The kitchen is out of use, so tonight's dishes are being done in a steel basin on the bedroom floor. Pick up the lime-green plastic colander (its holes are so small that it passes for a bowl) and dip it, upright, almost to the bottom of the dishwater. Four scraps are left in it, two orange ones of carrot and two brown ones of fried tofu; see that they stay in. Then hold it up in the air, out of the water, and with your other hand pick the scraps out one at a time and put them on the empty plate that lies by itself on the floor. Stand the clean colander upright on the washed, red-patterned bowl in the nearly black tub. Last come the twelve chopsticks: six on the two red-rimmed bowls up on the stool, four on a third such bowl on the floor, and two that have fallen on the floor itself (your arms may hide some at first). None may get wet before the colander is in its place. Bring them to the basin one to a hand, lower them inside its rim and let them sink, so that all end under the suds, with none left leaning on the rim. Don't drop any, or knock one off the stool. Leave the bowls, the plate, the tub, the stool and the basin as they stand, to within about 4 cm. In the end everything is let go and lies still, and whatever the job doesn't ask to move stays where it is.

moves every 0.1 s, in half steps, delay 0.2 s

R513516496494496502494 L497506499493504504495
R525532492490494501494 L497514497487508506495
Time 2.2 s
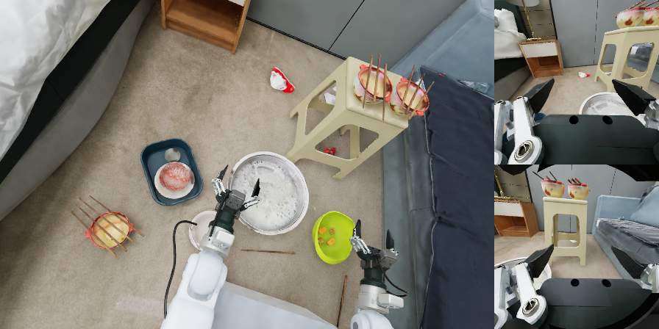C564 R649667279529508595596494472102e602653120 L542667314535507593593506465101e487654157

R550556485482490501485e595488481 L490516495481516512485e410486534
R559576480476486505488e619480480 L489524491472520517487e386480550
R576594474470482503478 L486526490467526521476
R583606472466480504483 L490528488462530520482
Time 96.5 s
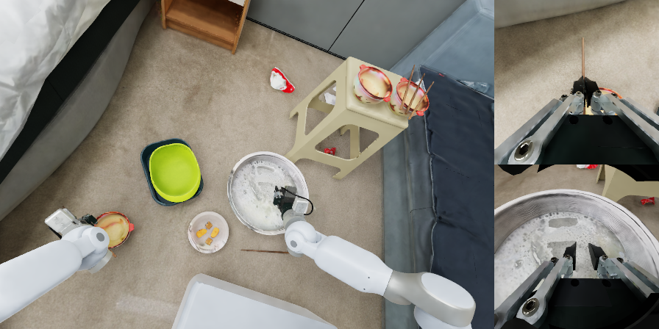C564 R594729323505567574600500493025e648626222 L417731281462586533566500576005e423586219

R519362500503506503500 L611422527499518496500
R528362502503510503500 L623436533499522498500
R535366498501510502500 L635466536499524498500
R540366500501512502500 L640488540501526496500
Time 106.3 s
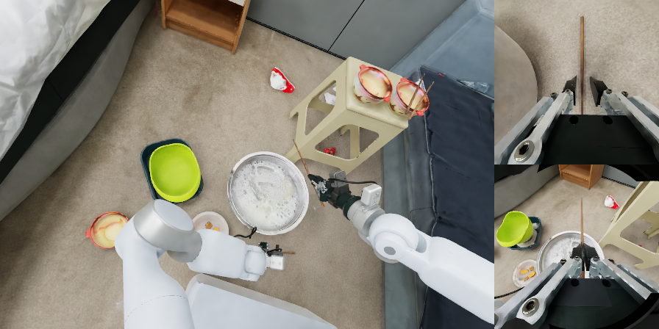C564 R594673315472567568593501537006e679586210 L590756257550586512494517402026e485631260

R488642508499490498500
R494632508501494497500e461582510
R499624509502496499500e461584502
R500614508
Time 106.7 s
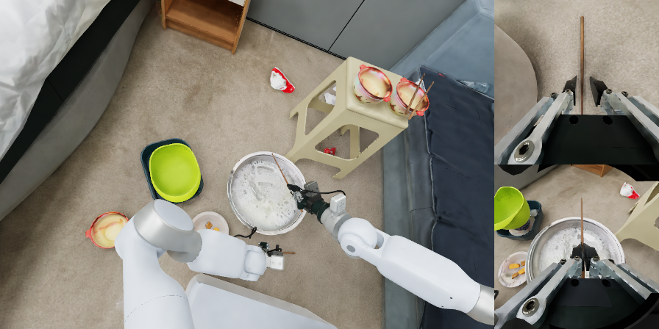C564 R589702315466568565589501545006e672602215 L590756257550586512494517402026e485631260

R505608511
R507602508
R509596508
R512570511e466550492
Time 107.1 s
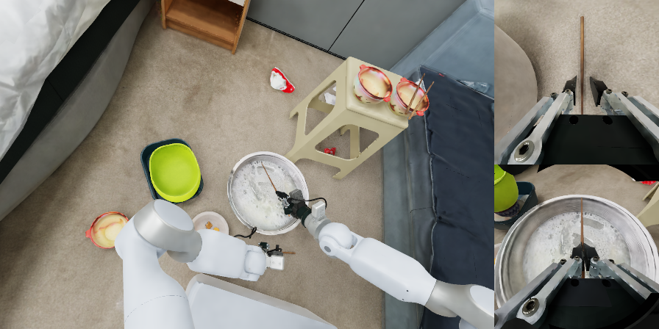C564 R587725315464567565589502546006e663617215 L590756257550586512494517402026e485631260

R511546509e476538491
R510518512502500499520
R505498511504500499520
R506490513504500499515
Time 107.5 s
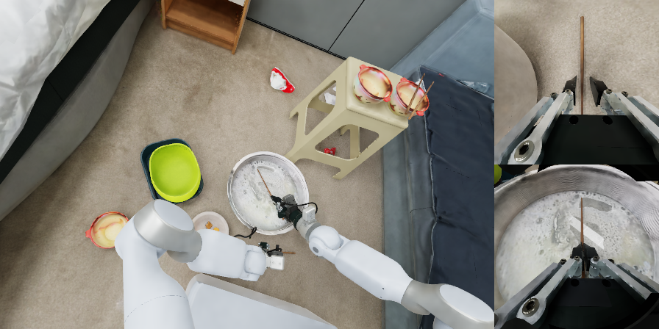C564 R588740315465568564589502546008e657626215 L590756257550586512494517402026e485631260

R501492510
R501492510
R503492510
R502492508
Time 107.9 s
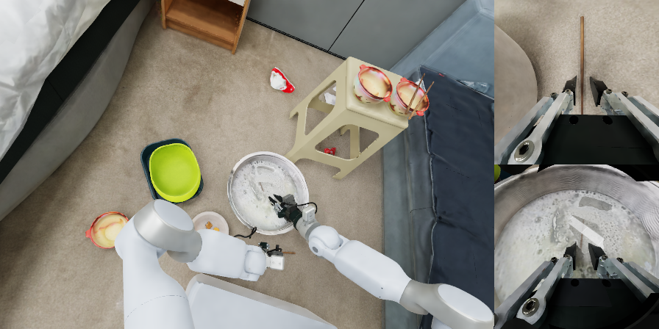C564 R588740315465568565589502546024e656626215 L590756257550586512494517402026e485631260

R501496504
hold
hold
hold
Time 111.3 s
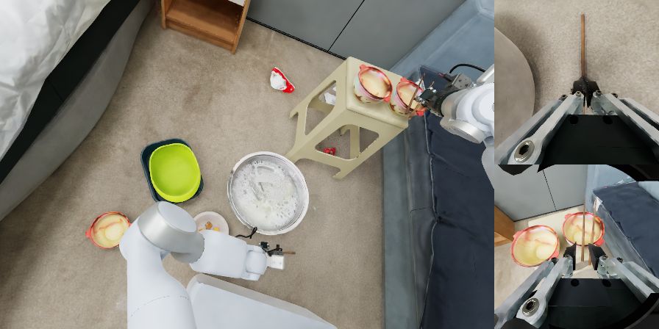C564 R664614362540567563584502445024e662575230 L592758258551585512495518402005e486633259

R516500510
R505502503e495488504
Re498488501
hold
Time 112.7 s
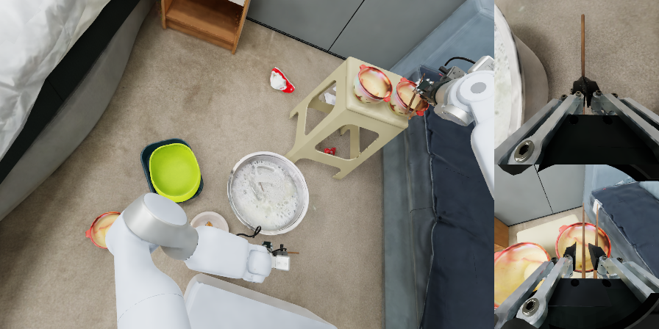C564 R673621375541567562582502443024e650574238 L590743257549586513495517402005e480626262

R515516508e473494513 L499394552496482495500
R512500505499502498484 L489414593496470495500
R503496503500500500484 L486430617494460495500e474458510
R498498501500500500485 L481456627492450496500e488472508
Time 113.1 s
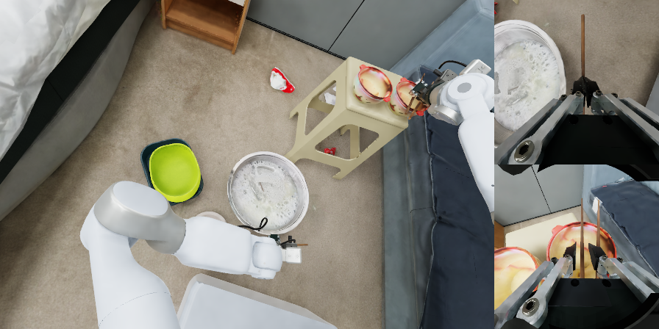C564 R677626378542567561582501442022e644575241 L590723265549586516505515401005e473618264

R498498501499500498494 L480472638494446495500
L473488636492444496500
L473492636492442494500
L476508631492442494500
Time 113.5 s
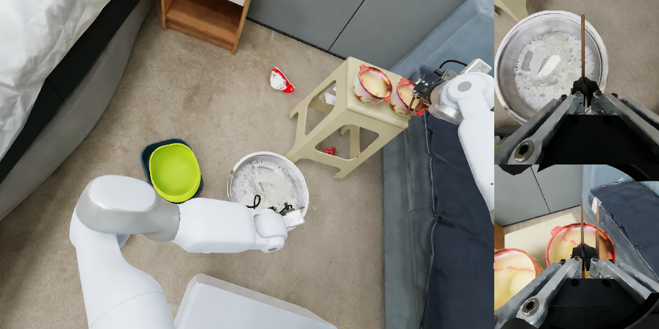C564 R677626378542567561581501442006e643575242 L585715290544586527541508409005e470614265

L476522625492444496500e538510513
L478558593495460497500e544514514
L482580570498474501500
L482598531497486503500
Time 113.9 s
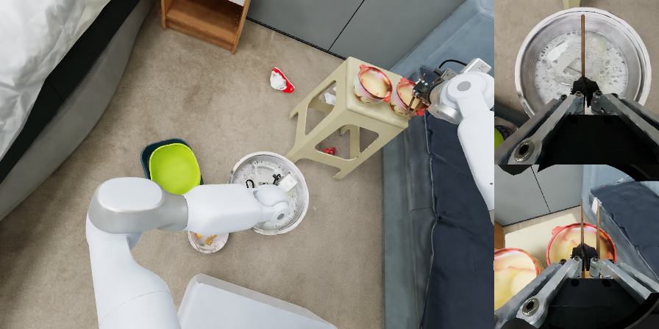C564 R677626378542567561582501442006e643575242 L581718315535586537573501431005e474618265

Re500488500 L489594512
Re500486500 L491570505
L492550502
L498520507502500499521
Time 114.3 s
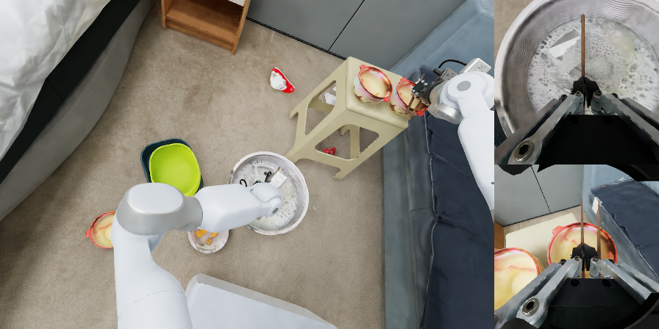C564 R677626378542567561582501442006e643574242 L580735320531587539578500438005e482623265

L499508503500500500521
L501500502500500500516
L501500502500500500505
hold
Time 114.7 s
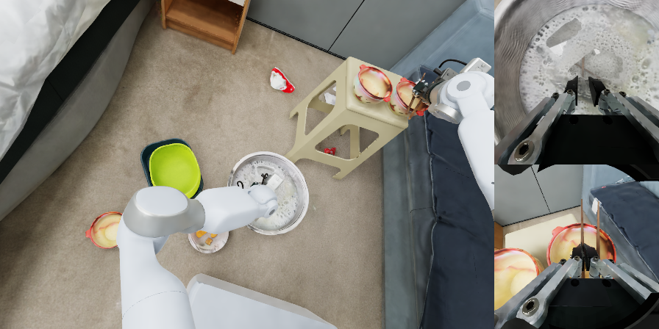C564 R677626378543567561582501442006e643573242 L579739321530587539579500438023e484625264

hold
hold
hold
hold
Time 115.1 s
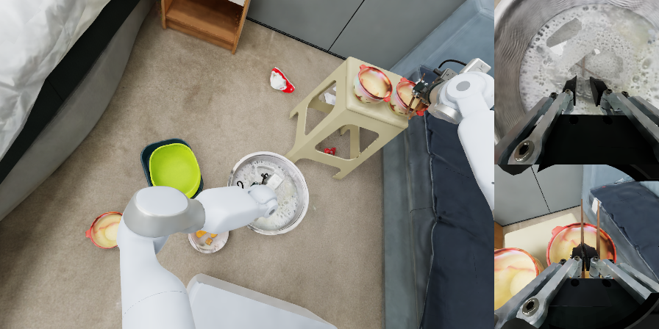C564 R677626378543567561582501442006e643573242 L579740321530587539579500438026e484625264

hold
hold
R500478500 L500480500
R500458500 L500462500
R481438481500496500500 L501432502
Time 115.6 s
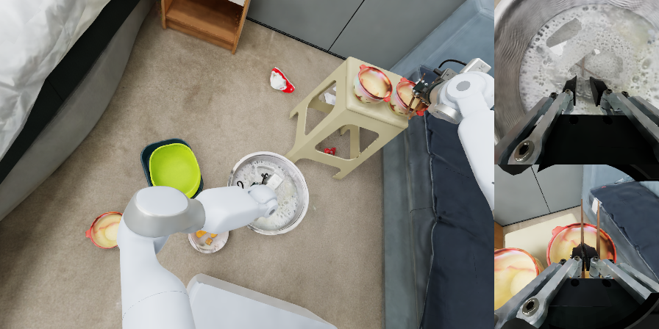C564 R677626378542567561582501442006e644572242 L579739321530587539579500438026e483625264

R462432459501494502500 L501414497
R424456431501486502500 L483396493505500494505
R391488412500478500500 L466388485506500494505
R376508402499474498500 L434402474510500493511
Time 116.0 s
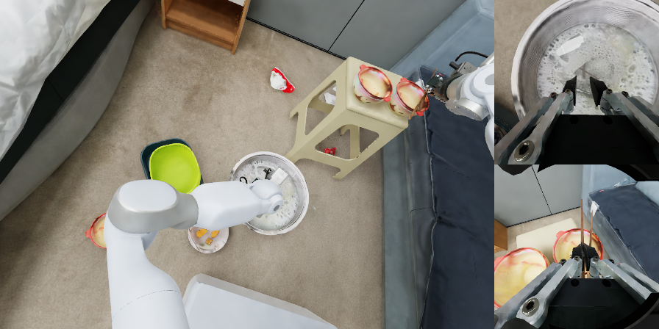C564 R674614372541567561582501443006e652567236 L577725322530587540579501439027e476619265

R375504400500476500500 L424412469513502488509
R379500399500478500500 L400434462513500488514
R385500397500478500500 L399442458513500488510
R387504397500478500500 L403452457512500490514
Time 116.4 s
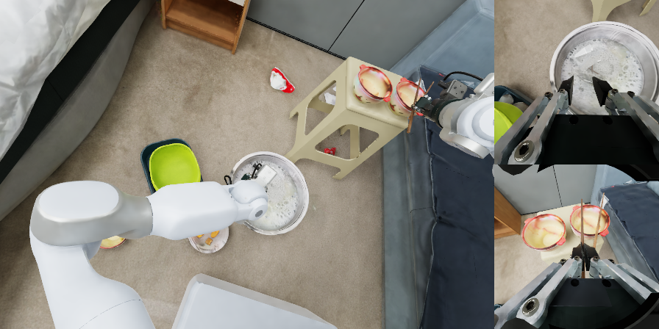C564 R653614352533567566589501455006e669566223 L561706319535581548580501440038e456609258

R388504396500478500500 L409454461512500490510
R390522400500478500500 L427464468510500491510
R393538405500480500500 L439472473506500494506
R404576419499480498500 L466482479505500494505
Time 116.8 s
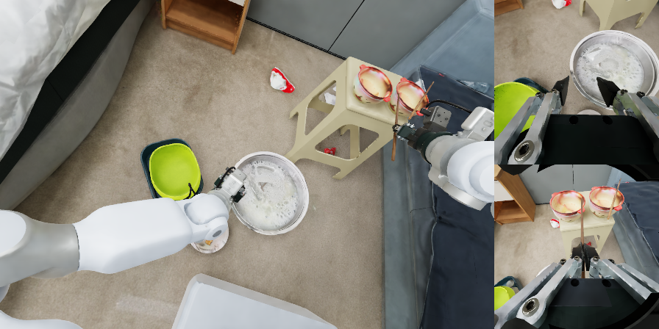C564 R631615332523567570594502467006e675566215 L541695314540573556581501441054e437597243

R414600432499482498500 L477490486
R435628451496486499500 L492498488
R447636470498488501500 L496498495
R464646484498490501500e489584512 L501500496
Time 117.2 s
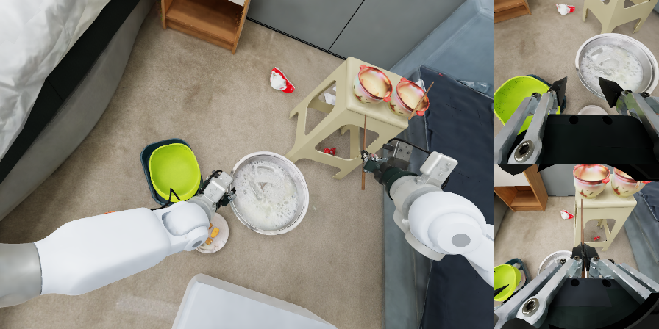C564 R613630318515566573598501479006e677572214 L533692311542570558581501441059e431591236

R469650489496492499500e485590511 L501502496
R475652493496494499500
R475648495498494501500
R478648496498494501500
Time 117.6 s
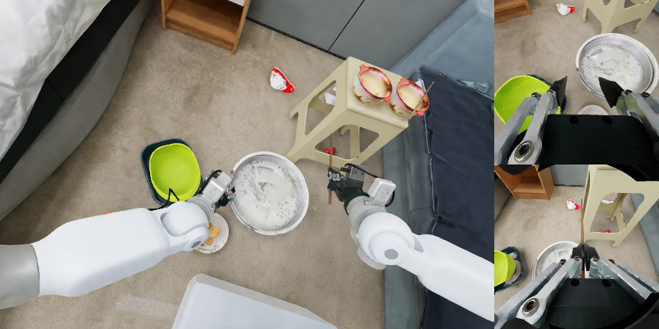C564 R605658316510566574599501486006e674587217 L533692311542570558581501441059e431591236

R478648496497494499500e470592499
R482648495497494499500e467598494
R483652493
R491638497497498499500
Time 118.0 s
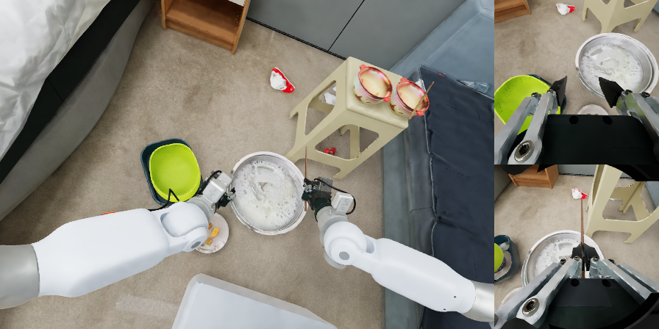C564 R599687316505566575600501492006e667603219 L533692311542570558581500441059e431591236

R493628498
R502620499e461572483
R503618497499498498500e459574477
R506610494
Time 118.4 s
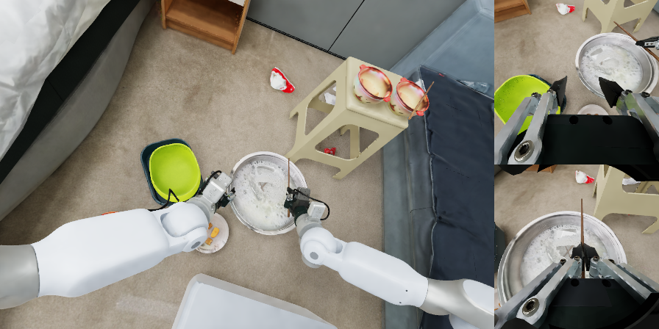C564 R595713316503566575600502494006e659618219 L533692311542570558581500441059e431591236

R510600497
R508576500
R510556497e474536485
R508526500499502498520e490522486
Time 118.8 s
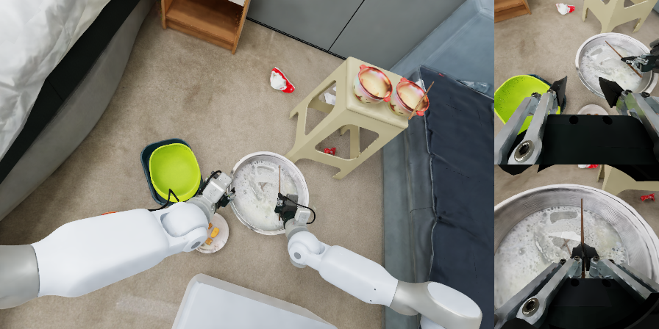C564 R595734316502567575600502495006e651629216 L533692311542570558581500441059e431591236

R503510497498502501520
R500500500500500500515
hold
hold
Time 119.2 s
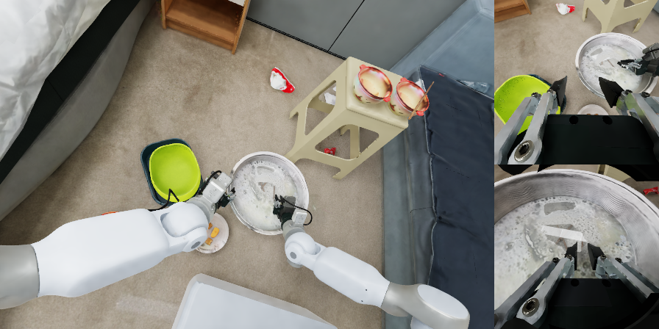C564 R596739316503567574600501494023e649633215 L533692311542570558581500441059e431591236

hold
hold
hold
R500478500
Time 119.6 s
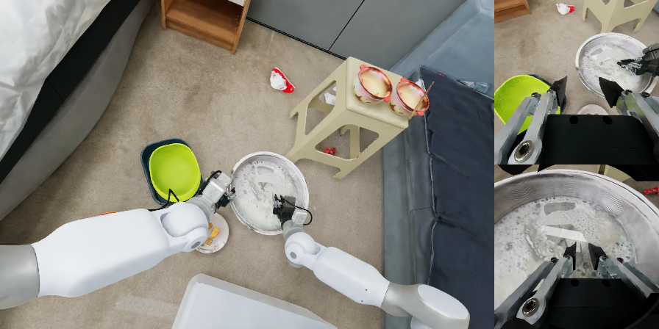C564 R596739316503567574600501495025e649633215 L533692311542570558581500441059e431591236

R500458500
R499418504
R499394503501502502500
R508368506501506502500e554462485
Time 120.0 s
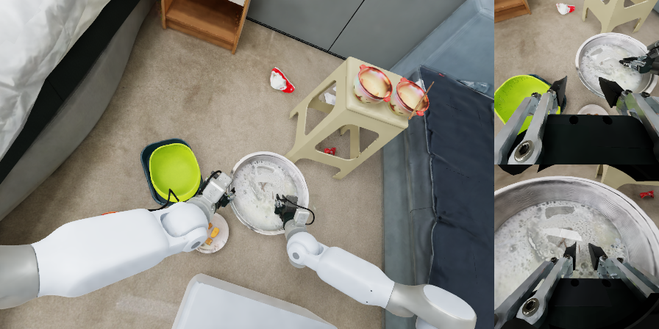C564 R597733315504567574600500494025e652630214 L533692311542570558581500441059e431591236

R512356505501506504500e554464477
R529350506503512503500
R540354507503516501500
R544358507503518501500
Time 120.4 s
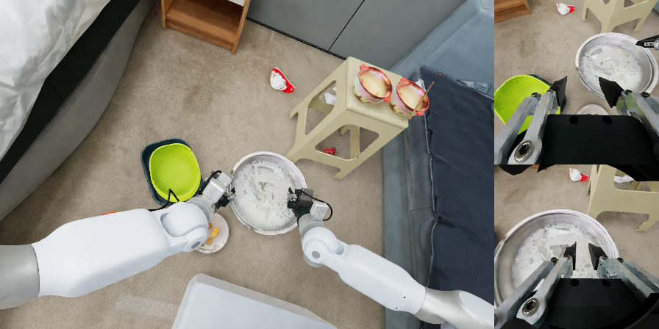C564 R602708316509568573599500488025e662622212 L533692311542570558581500441059e431591236

R550358507503518503500e533470484
R553360509503518503500e526476484
R555362508501520502500
R553360509503520501500
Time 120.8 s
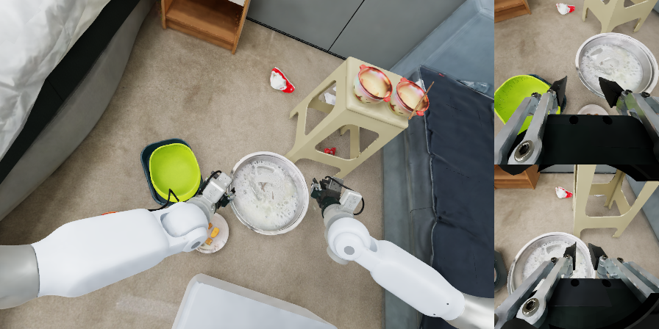C564 R613680316519567572597500475025e670614210 L533692311542570558581500441059e431591236

R555356510504520501500
R559360507503520501500
R558358511503518501500
R566364524502518499500
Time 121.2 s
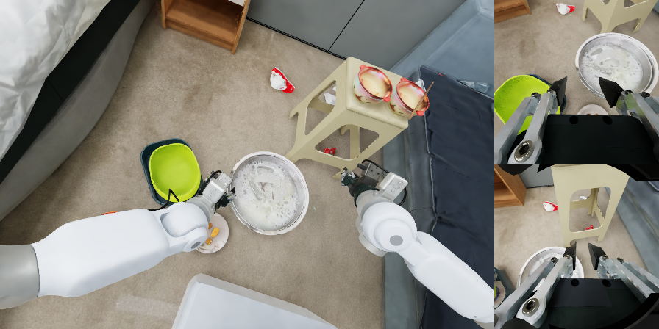C564 R625654317529568567592501460025e673605211 L533692311542570558581500441059e431591236

R574372536504520499500
R590388562503522497500e505382522
R596408579501520497500e489412526
R597438598502518499500
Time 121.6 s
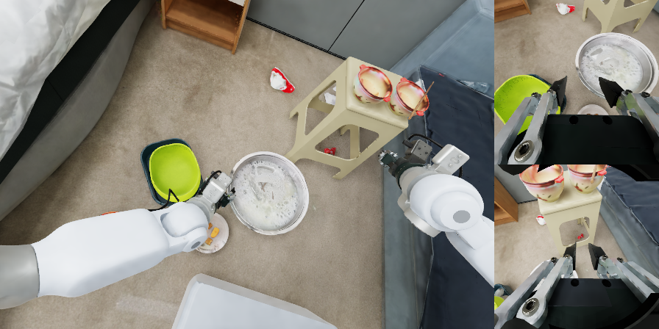C564 R638628322537568563585501448025e675588215 L533692311542570558581500441059e431591236

R596460608502514499500
R595478611500514500500
R594480609500514500500e447468552
R580486590500512500500e448468548
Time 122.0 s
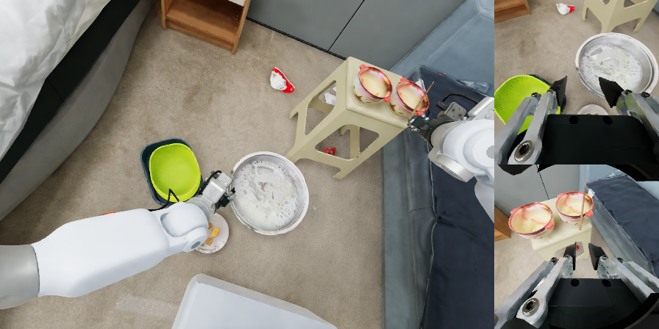C564 R656617342544567560580501440025e670577222 L533692311542570558581500441059e431591236

R572484572500512500500
R548490548500508500500
R534494527
R516496512
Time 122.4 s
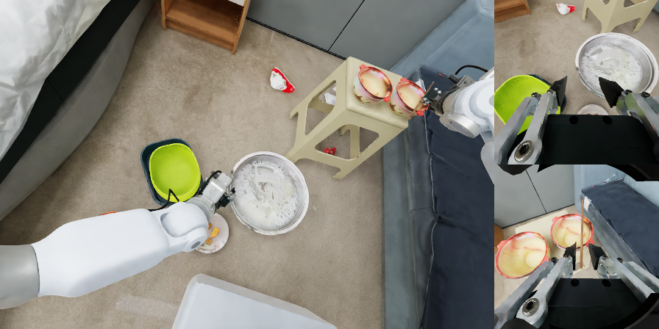C564 R669614360547567557576501435025e661572231 L533692311542570558581500441059e431591236

R506496505
hold
hold
hold
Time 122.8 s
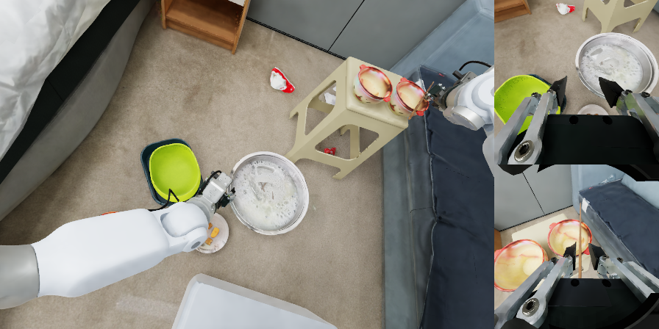C564 R673614362548567556575501434025e658572233 L533692311542570558581500441059e431591236

R510512514
R520526525
R532542530
R538550534
R539546530
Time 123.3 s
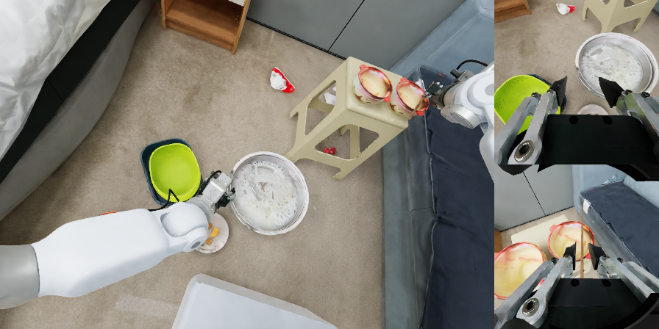C564 R675616366548567557576501435025e655573235 L533692311542570558581500441059e431591236

R537542524
R526528515
R517518507
R509506503500502500484
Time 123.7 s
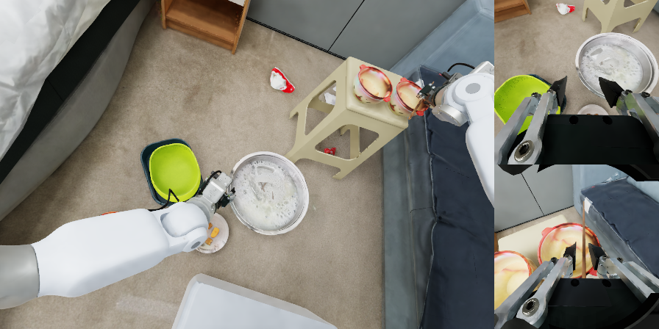C564 R680624373548567557576501435025e648575239 L533692311542570558581500441059e431591236

R504504501500502500484
R502504499500500500485
R499504498500500500493
Re500490500
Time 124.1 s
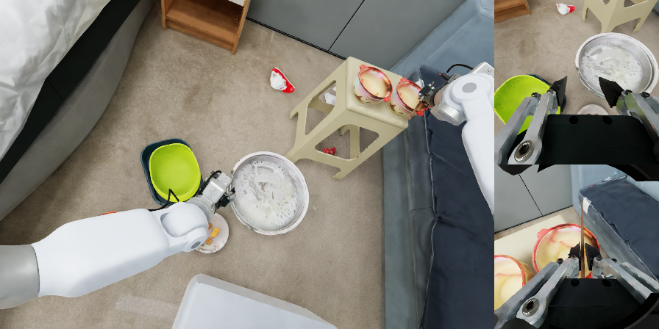C564 R682626373549567556575501434010e646575241 L533692311542570558581500441059e431591236

Re496490501
hold
hold
R500504500499500503506
